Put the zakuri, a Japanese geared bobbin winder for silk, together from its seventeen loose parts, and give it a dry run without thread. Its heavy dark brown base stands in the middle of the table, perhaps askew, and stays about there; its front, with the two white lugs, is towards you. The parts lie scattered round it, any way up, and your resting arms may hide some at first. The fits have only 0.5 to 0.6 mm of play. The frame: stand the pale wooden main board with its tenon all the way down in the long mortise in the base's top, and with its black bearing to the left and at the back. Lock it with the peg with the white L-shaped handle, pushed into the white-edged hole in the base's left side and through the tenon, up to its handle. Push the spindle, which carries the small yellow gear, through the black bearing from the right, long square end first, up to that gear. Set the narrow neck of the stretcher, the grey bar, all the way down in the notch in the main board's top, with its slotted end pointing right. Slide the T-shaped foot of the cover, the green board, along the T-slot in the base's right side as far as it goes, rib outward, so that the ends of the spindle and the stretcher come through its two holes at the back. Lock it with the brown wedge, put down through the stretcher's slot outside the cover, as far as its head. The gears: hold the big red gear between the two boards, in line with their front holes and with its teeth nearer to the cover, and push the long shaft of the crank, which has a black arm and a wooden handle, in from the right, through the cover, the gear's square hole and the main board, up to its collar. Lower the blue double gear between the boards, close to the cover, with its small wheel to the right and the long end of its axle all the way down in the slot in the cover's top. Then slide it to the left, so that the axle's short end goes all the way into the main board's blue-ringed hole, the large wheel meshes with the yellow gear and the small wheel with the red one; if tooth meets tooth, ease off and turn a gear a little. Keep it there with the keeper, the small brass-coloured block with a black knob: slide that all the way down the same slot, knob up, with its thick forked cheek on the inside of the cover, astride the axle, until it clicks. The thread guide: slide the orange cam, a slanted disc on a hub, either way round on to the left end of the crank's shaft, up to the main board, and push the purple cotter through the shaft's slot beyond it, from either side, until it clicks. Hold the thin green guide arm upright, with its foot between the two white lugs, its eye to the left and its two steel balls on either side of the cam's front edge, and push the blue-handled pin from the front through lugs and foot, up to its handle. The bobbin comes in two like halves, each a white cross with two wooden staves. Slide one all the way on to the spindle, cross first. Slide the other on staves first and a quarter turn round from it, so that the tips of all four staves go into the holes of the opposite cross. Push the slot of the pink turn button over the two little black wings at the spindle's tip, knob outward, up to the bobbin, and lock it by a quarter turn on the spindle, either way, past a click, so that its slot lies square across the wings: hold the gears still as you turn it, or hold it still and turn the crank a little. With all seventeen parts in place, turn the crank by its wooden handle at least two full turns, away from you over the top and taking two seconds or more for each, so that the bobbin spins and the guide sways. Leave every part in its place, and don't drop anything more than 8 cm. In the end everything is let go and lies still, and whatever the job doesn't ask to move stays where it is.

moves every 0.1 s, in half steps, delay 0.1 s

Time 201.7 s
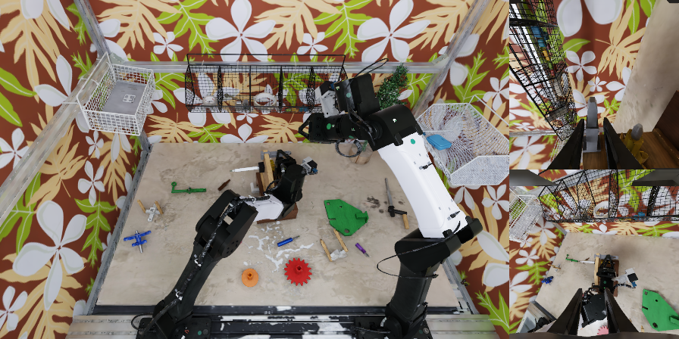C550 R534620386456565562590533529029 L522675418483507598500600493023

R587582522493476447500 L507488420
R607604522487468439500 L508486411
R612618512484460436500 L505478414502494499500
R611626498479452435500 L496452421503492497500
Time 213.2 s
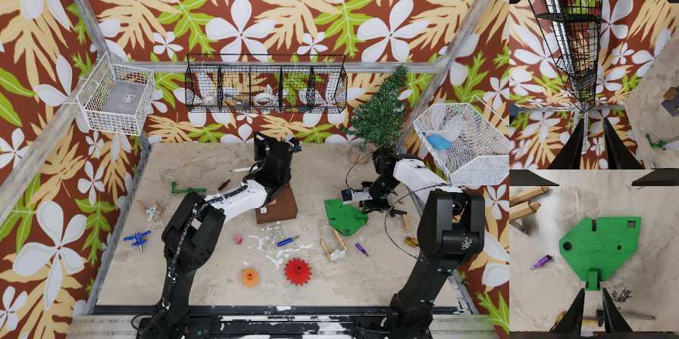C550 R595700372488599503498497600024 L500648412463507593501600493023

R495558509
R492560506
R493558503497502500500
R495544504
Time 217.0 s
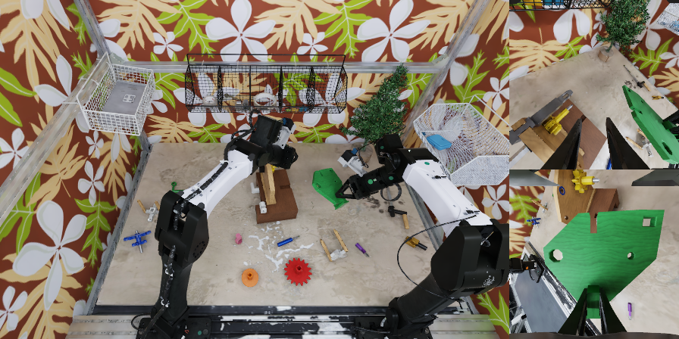C550 R564669366442580514575546548016 L533660397564563544573469439030

R484450505516498513490 L519448377368488442500
R485450507517498512490 L514446381368486447500
R488452507518498509490 L523462407392490461500
R492464509515498506490 L531476434416492472500
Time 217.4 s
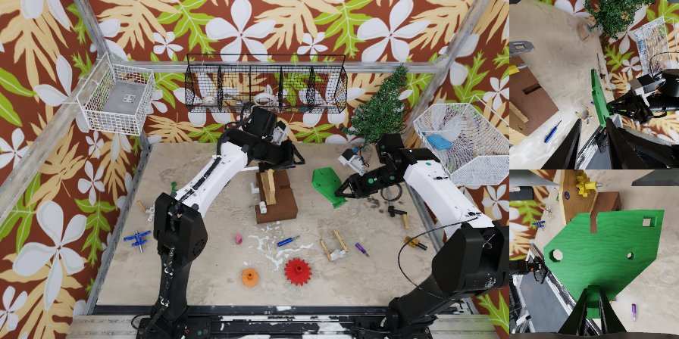C550 R563666366439578516574548548016 L536652383580558514559423475030

R495480509508498504490 L539496456446496484500
R498498507 L542514466465500492500
R500506503 L534512472479502496500
R501508502 L522506480486504496500
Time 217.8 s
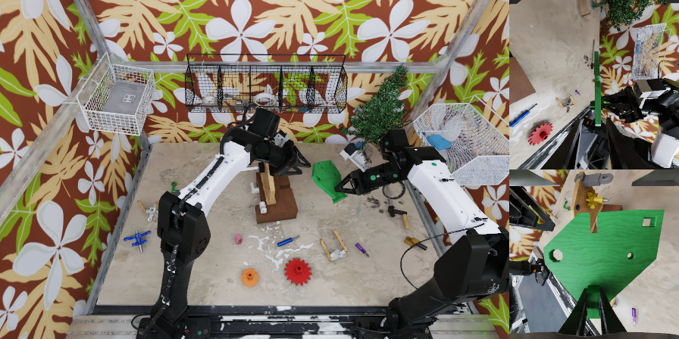C550 R562661366437575520572547551016 L540652378584554503554416499030

R501508502 L510502487492502496500
R501508502 L504498492495502497500
R501508502 L504500492495502497500
R501508502 L501498492
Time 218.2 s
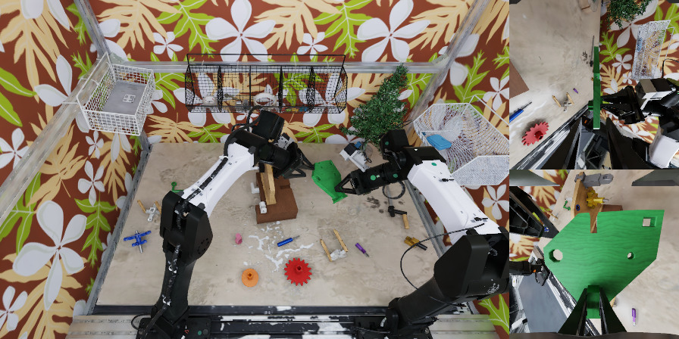C550 R562661366437575520572547551016 L542653377585553502553415501030

R501508502 L501498492
R501506502 L499498493
R501504502 L499496496
L500496497
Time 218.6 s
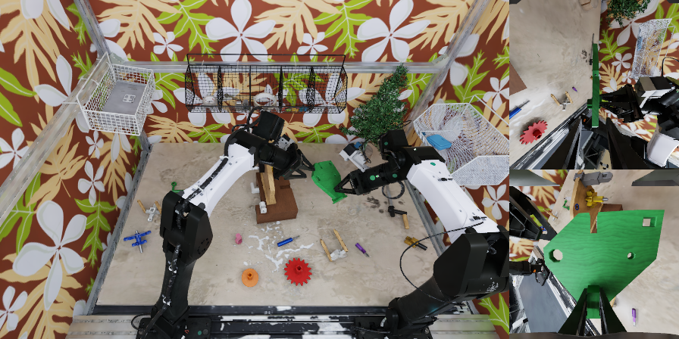C550 R562662367437575519572547551016 L543653376585552500552415503030

L499496498
L499496498
L499496498
L499496498
L499496498
L500496500
L500494500
L498494501
L498494501
L500494500
L500494500
L500494500
L498494501
L500494500
L500494500
L500494500
L500494500
L500494500
L500494500
L498494501
L500496500
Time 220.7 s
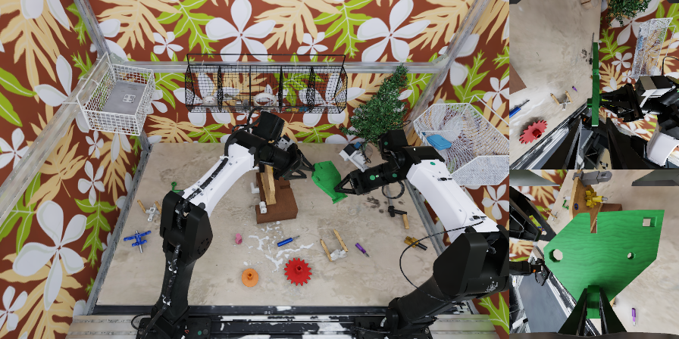C550 R562662367437575519572547551016 L543653376585552499552415503030

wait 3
L514508502
L529514505
L541520506
L548530508
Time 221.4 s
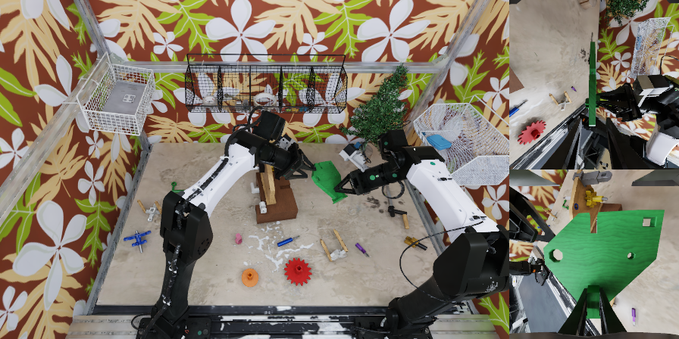C550 R562662367437575519572547551016 L544652375586551500551414502030

L546548512498500504500
L544566513495500507500
R497498500 L537564511493500508500
R494494499 L532558505494500505500
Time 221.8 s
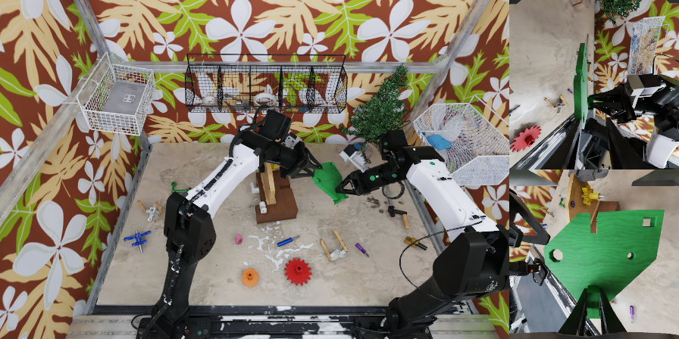C550 R563663367440577519574546550016 L548651376586551501551414500030

R489490499503496507490 L528554503494502505500
R489490499503496507490 L527554501494502505500
R489490499503496507490 L526554500492502506500
R489490499503496507490 L526554500492502506500
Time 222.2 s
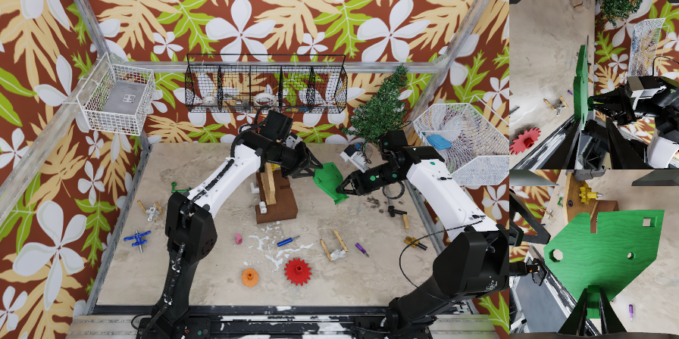C550 R564663367440577519574546549016 L549651376586550502550414500030

R492492499 L518556501491502508500
R498494501 L499550506489498509500
R498494501 L489546509490496510500
R497492503 L486544508490496510500
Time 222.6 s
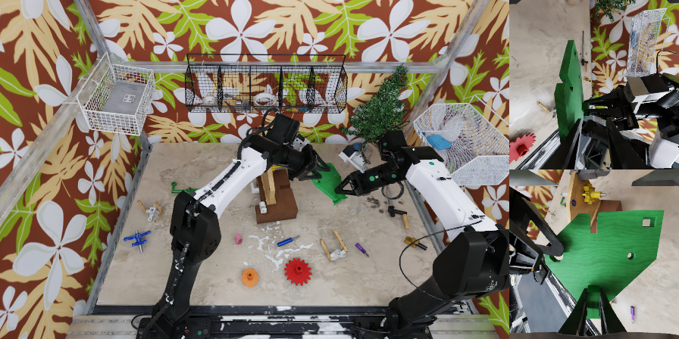C550 R563663366439577518573546551016 L554652375588548500548412497030

R498492501 L486544508490496510500
R498492501 L487542506490496510500
R498490501 L490540503490496510500
R497490503 L490540503490496510470
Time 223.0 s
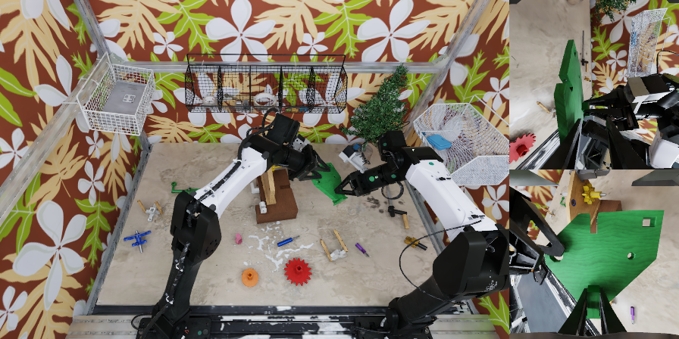C550 R563664366439577518573546551016 L554652375588548499548412498030

R497490503 L490540503492496512470
R503496500 L490532503492498509488
R504498499 L490518500495498507500
R503498497 L490518500498498507500
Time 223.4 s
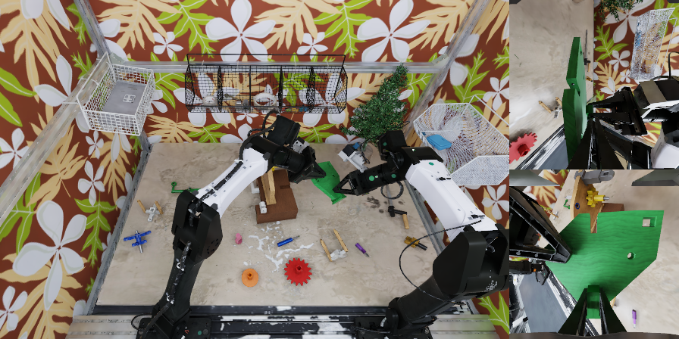C550 R562663367436575518571548552016 L554655375587550499550413500000

R503498497 L490518500498498507500
R504498499 L490518500498498507500
R504498499 L490518500495498507500
L490518500495498507500
L490518500495498507500
L490518500498498507500
L490518500498498507500
L490518500498498507500
L491516502497498505500
L491516502497498505500
L490514503498498507500
L498490501497498505534
L507462502497498505534
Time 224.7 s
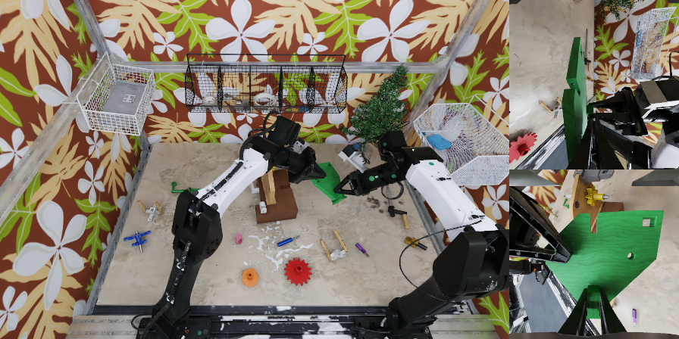C550 R562663366437576518571548551016 L554655375587550498550413500005

R500494503 L485452504498496507523
R500496503 L455462505495494509500
R498504501 L432462501498496507500
R501510502 L414458502
